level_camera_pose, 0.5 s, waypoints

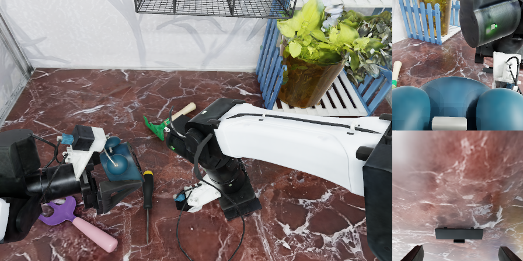R 103 532 263, 36 93 8, -25 1 97, 76. L -125 454 285, 89 20 41, 42 -4 -90, 88. Camera 570, 1 77 64, 100 -2 0
R526633316536593508475501597076 L469614321589520541542496410088

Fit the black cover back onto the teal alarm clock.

R528640316535593509475499597077 L469614321589520541542496410070
